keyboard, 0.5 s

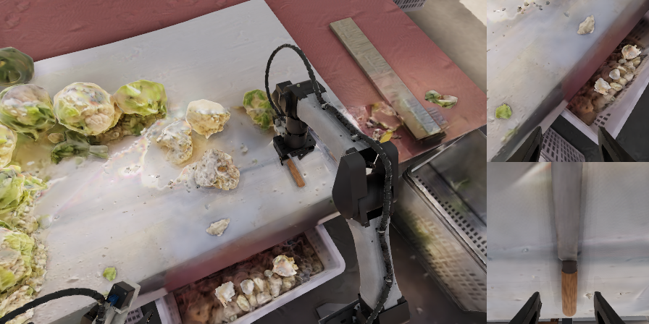R 149 710 370, 5 99 -15, 94 0 35, 53. L -209 619 -17, 28 77 58, 90 0 -44, 57. Camera 746, 1 89 45, 100 -1 0

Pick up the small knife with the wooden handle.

R> f13 w1 x1
